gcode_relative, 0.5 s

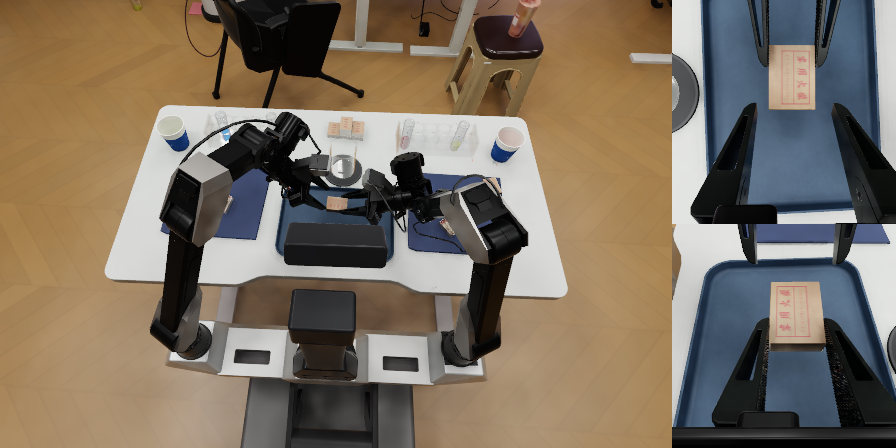R 305 -37 103, 9 93 -37, 100 -9 0, 36. L 308 17 128, -6 -67 -74, -100 9 0, 50. Camera -177 -21 909, 47 1 -88, 2 -100 1

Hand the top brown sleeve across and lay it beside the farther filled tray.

T1 G91 G1 X0.0 Y0.0 Z0.0 A0.0 B0.0 C0.0 S34.2
T2 G91 G1 X0.4 Y-9.9 Z-11.9 A-0.6 B-0.3 C-0.7 S51.1
